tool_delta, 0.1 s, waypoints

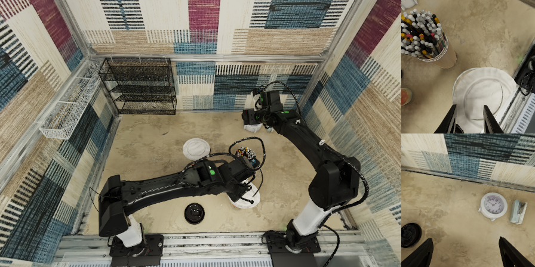R 235 625 608, -16 66 73, 98 0 21, 82. L 141 662 283, 48 83 30, 55 -1 -83, 35. Camera 872, 0 78 62, 100 0 0

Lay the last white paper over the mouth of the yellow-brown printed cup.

R501500500500500500499 L492489486527509466501
